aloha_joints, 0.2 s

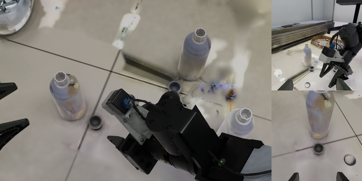R joints 57 86 37 12 0 0, 222 26 99, 44 67 -59, 84 -55 0, 52. L joints 7 36 17 18 74 0, 199 173 255, 40 -92 0, -92 -40 1, 58. Camera -4 -2 751, 42 1 -91, 1 -100 0
[0.125, 0.631, 0.305, 0.312, 1.283, 0.008, 0.63, 0.989, 1.497, 0.652, 0.212, -0.001, -0.005, 0.56]

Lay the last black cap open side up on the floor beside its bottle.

done
